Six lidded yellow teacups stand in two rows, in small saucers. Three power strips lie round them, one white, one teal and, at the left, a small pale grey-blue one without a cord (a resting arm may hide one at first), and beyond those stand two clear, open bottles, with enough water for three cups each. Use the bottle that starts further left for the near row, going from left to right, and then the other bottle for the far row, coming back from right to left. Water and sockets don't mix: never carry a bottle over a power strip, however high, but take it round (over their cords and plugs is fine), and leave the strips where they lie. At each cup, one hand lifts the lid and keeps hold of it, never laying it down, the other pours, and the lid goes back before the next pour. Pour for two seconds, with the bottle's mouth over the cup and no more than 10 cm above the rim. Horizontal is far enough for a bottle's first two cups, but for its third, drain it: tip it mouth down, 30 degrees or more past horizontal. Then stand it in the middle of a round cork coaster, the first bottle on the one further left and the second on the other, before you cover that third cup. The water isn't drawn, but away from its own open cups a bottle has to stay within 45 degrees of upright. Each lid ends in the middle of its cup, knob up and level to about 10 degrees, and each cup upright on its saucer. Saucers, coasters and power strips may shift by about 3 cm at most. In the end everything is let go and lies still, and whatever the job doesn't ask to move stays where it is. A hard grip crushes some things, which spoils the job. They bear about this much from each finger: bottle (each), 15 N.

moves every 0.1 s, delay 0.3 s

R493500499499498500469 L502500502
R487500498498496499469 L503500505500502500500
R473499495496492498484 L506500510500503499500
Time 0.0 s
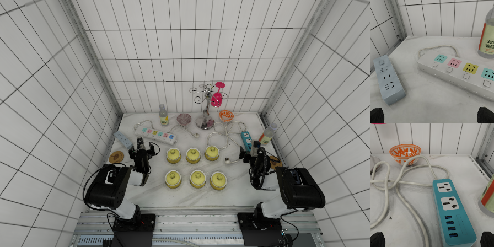C550 R597699368508527596600497493092 L432696372471525592596511528093

R462497493494490497500 L509498515500505499500
R450498489492486496500 L513495521501506498500
R445501487489485495500 L515495525502508498500
R439503484487483493500 L517497527501509498500
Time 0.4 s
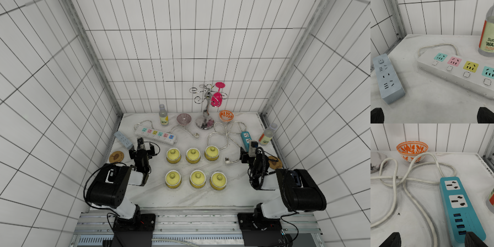C550 R592699367502530595600497499062 L433697373471526592596511527093

R435501483485482492500 L518497529501510498500
R431500480484481491500 L520494532502511497500
R430500476483480490500 L521494533502511497500
R430501472481480488500 L522496533501511498500
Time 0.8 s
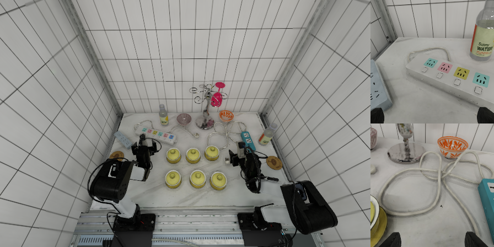C550 R571698362483538591598494520062 L436697380477526594597509522093

R430501469481480487500 L521497533501511498500
R430499467480481487500 L522497534501512498500
R432502465480481486500 L522497534502512498500
R434504462479482485500 L521497533502512498500
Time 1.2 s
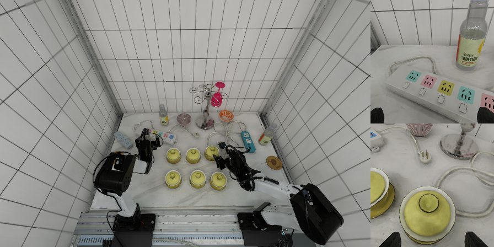C550 R545695355464552578588490547062 L442695390486525596599506513093

R435502461480482485500 L520497532502512498500
R437500460482483486500 L519497531502511498500
R439499459483483487500 L518496530502510498500
R445500460484485488500 L516497527501509499500
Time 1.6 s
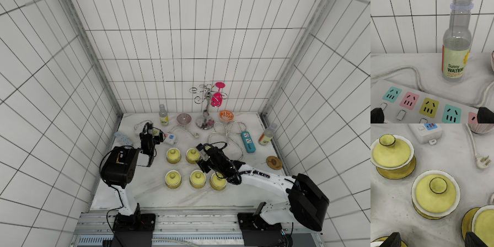C550 R523692347454566560574490567062 L447695399495523597600503504093

R449500462485485488500 L515498525501509499500
R458500466486487490500 L513498522501508499500
R464500468488489491500 L511499520501507499500
R476501473490491492500 L508499515501505500500
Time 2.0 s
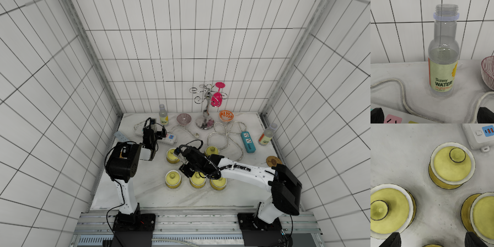C550 R497688335453579539556493583062 L453694409505521598600501495093

R483502478492493493500 L505498512501504500500
R493503485494496495500 L503498508501503500500
R499503490495498496500 L502499506
R501503493497499497500 L501499505
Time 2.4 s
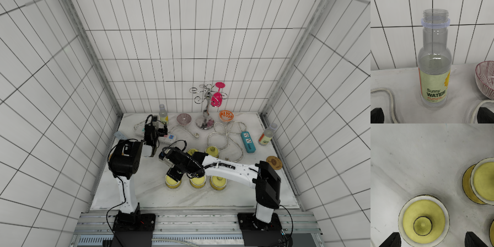C550 R484687328454585526545498589062 L456694414510520597599500490093

R499501495 L500499505
R497500496 L500499505
R497500496 L500498505
R497500496 L500499504
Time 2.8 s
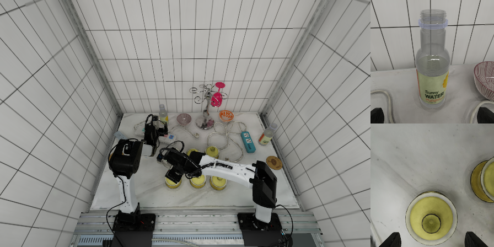C550 R484688326456587522543499590062 L456694415511520597599499489093

R499500497 L501499502
hold
hold
hold
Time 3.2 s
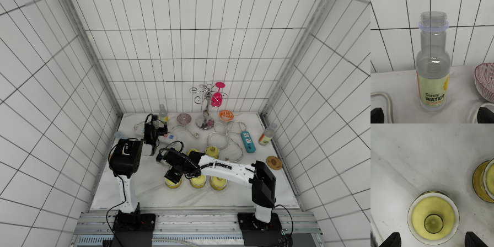C550 R483687325457588521543499590062 L456694416512520597599499488093

hold
R500505501 L501501506
R500510501 L502502513502500500500
R501516502 L505506525503500500500
R502522502 L506509532504500500500
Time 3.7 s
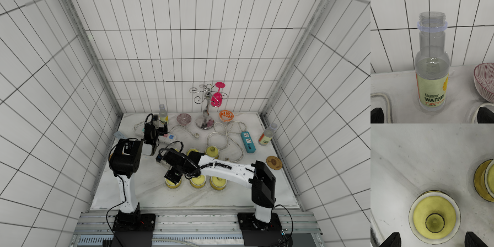C550 R483687325457588521543500590062 L456694417513519597599500487093

R503527502500501500500 L507509538506500499495
R502528503 L507506541507500499495
R501525504500501501495 L507502537507500499495
R500523504500501501495 L507498533507500499495
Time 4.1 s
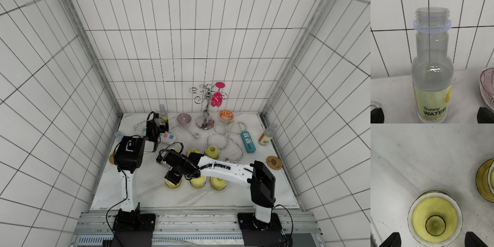C550 R483691324457588520543500590062 L457697425513518598599500487092

R500518504501501502495 L505495522505500499495
R501516504501501501495 L504496515504500499495
R502512504501501501495 L503499506502500500495
R501509504500501501495 L503501502501500500495
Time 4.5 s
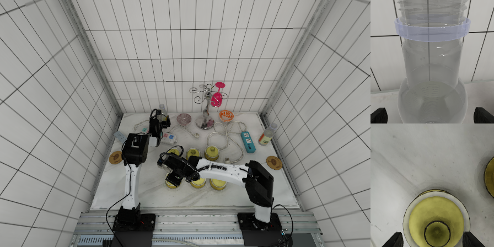C550 R483697324457588520543500590057 L459699438513511599599500487085

R503508504500501500495 L502502500500500500495
R504507503500501500495 L502501500500500500495
R504507503500501500495 L502500500500500500495
R504507503 L502500500500500500495
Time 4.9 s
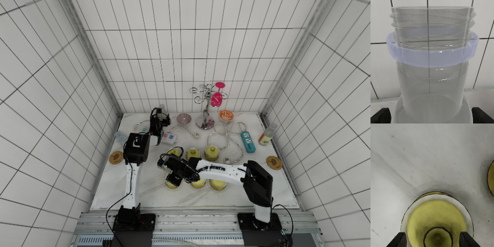C550 R483699324456588520543501590051 L459698441513509599599500487078

R503505502 L502500500500500500495
R502502502 L501500500500500500495
R501500502 L500501500500499500495
R501500502 L500501500500499500495
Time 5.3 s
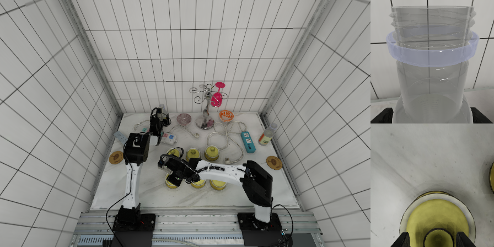C550 R483701324457588520543501590045 L459698441513509599599500487072

L499501500500499500495
L499500500500500500495
L500499500500500500495
hold
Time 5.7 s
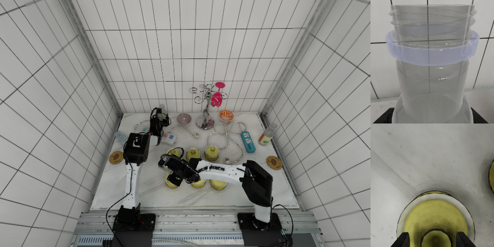C550 R483701325456588520543501590045 L459699441513509599599500487065

L500500500500500500495
L499500500500500500495
L500497500499500500495
L500494500499500500508
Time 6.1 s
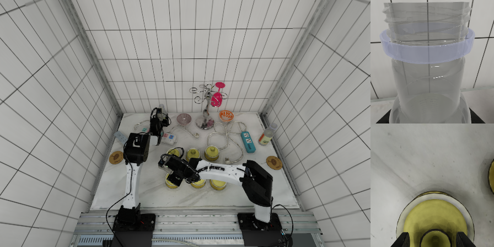C550 R483701325456588520544501590045 L459699441513509599599500487062

L500485499
L500476499498500500500
L500467499
L500458499
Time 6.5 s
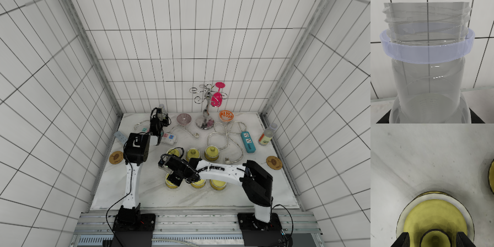C550 R483701325456588520544501590045 L459699441513509599599500487062

L500454499503500499500
L500451500506500499500
L500456500507500499500
L500462500506500499500
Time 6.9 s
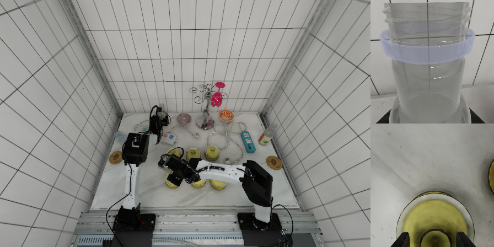C550 R483701325456588520544501590045 L459698440513515598599500487062

L500465500506500499500
L500465500506500499500
L500464500507500499500
L500463500507500499500
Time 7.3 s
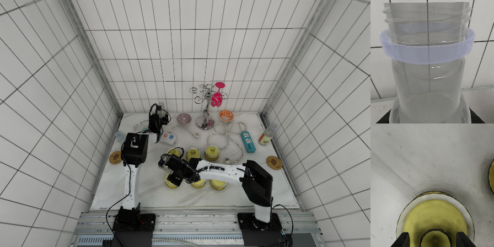C550 R483701325456588520544501590045 L459695441513515598599500487062

L499466500507500499500
L500475500505500499500
L500489500
hold
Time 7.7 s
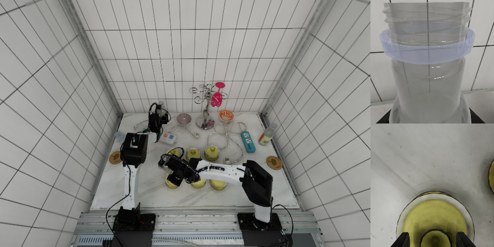C550 R483701325456588520544501590045 L459690441513513598599500487062

L500505500
L500505500
L500505500
L500505500
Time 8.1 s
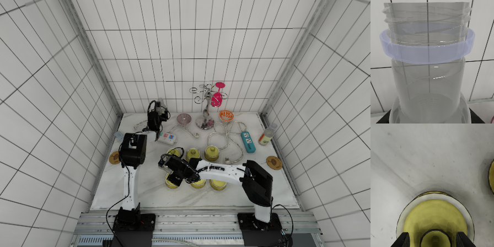C550 R483701325456588520544501590045 L460684441513509599599500487062

L500505500
L500505500
L500506500
L500506500
L500506500
R500500500500500500495 L507498499501503499500
R500500500500500500495 L514490498504506498500
R500500500500500500495 L526479495507512496500
R500500500500500500495 L539469491509518495500
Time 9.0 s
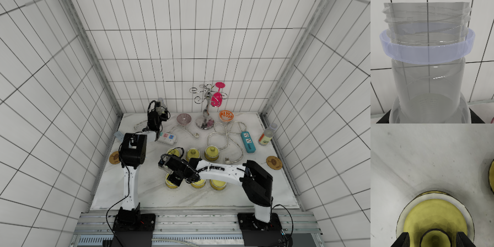C550 R483701325457588520544501590044 L460684441513508599599500487062

R500500500500500500495 L555464484511524494500
R500500500500500500495 L565460478512528493500
R500500500500500500495 L573464469511532493500
R500500500500500500495 L576470461510534494500
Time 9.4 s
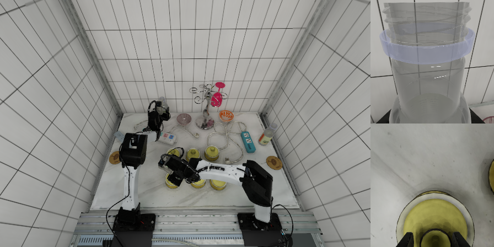C550 R483701325457588520544501590037 L465680440522502598598498478062

R500500500500500500495 L575482450506536497500
R500500500500500500495 L573490442503537500500
R500500500500500500495 L566494431498538504500
R500500500500500500495 L559494423496539507500
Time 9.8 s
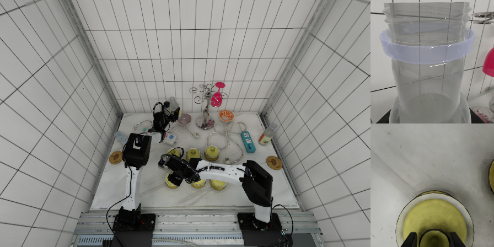C550 R483701325457588520544501590030 L487675434548492587587495451062

R500500500500500500495 L543491417492539510500
R500500500500500500495 L529493416488538513500
R500500500500500500508 L510494415486536515500
L498498415485534516500
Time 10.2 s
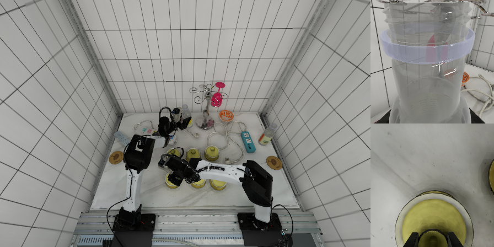C550 R483701325457588520544501590028 L505677418573496568568494427062

R500497500 L482501416486531516500
R500495500 L469504419487527516500
R500485500 L456508423490522514500
R500474500 L450510425494519512500
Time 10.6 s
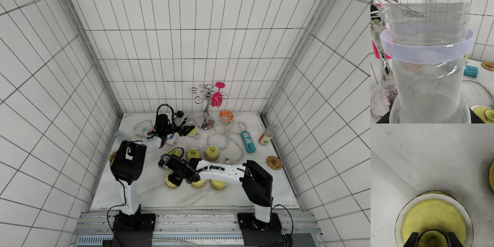C550 R483701325457588520544501590028 L511670392592512536537495407062

R509463496 L446516429500516512500
R515453493 L444518432505513511500
R533451484501500503500 L450525429510510513500
R547457478501500503500 L457529424515509514500
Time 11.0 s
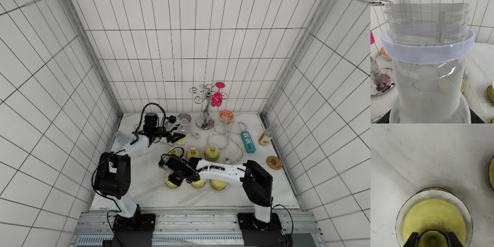C550 R484700324459589519544501590028 L497668375594527521522499403062

R560472471 L470532424517509514500
R562483470 L476533431518508514500
R549491476 L485531444512506511500
R535494483 L490527455507504508500
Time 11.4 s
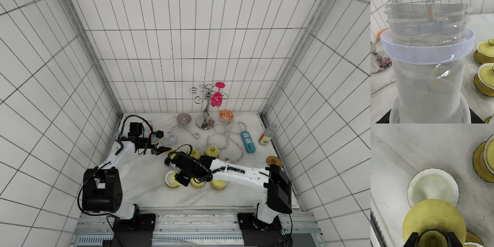C550 R493688320456588520543501590028 L481673361590537522518513403062

R517496492 L496517470501504504500
R506498496 L498510480498503501500
L500506487496502500500
R499498500 L500505487494501499500
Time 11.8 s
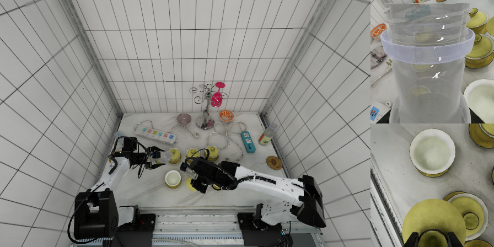C550 R512683312457588520543501590028 L474681344586545525509535407062

R499498500 L501505487493501498500
R499498500 L501504487493501498500
R498498500 L501504488493500498500
R499498500 L501503490494500498500
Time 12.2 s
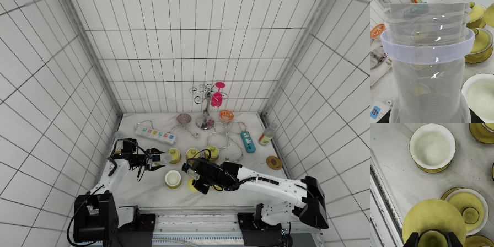C550 R513683311457588520543501590028 L473682343585546525507538408062

R499498500 L502501493496500498500
R499498500 L502498496
R499498501 L501497498
L501497499
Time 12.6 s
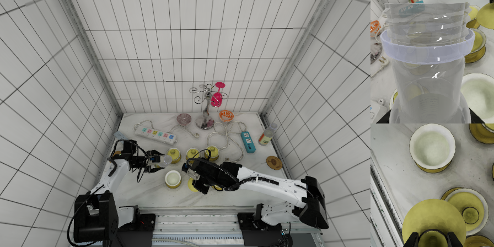C550 R513683311457588520544501590028 L473684340585547523507533406062

L501497500
L501498500
hold
hold
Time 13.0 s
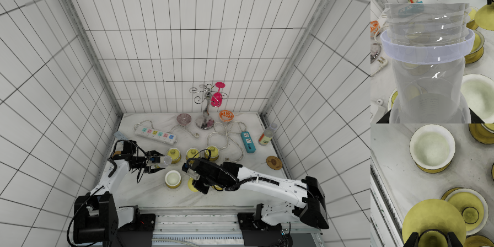C550 R513683311457588520544501590028 L473684340585547522507533406062

hold
hold
L498507502507500506500
L495514503513501511500
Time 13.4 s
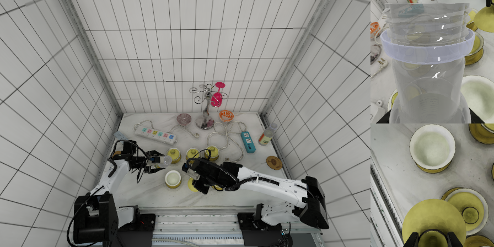C550 R513683311457588520544501590028 L474683340586546522507533406062

L491522507522500520500
L486527514528499528500
L484524519533498533500
L481520523536497536500
L480514525537495536500
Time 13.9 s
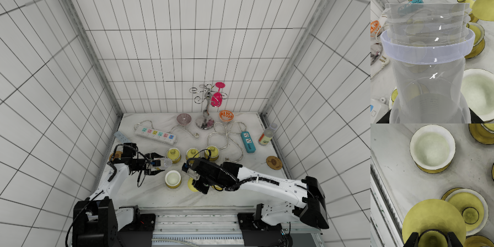C550 R513683311457588520544501590028 L473687338582550527504542409062

L479509526537494536500
L479504526537493534500
L479500525536493533500
L482496523533494529500
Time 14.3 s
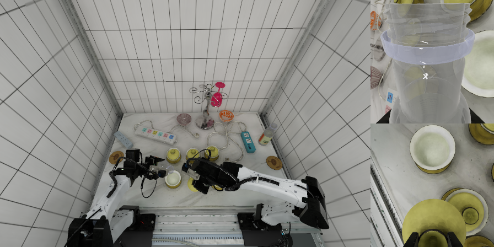C550 R513683311457588520544501590028 L470692340567561543487566426062

L484493521530494526500
L487491519525495520500
L490491516520496516500
L492491514515496510500
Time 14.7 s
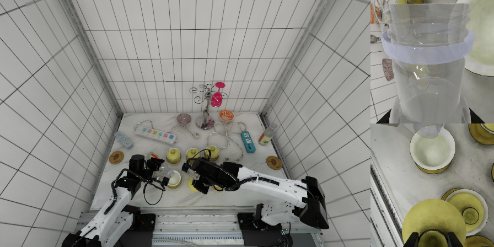C550 R513683311457588520544501590028 L468694341550562560467578447062

L494491512511496506500
L494491512508496504500
L495491511507496503500
L495491511507496503500
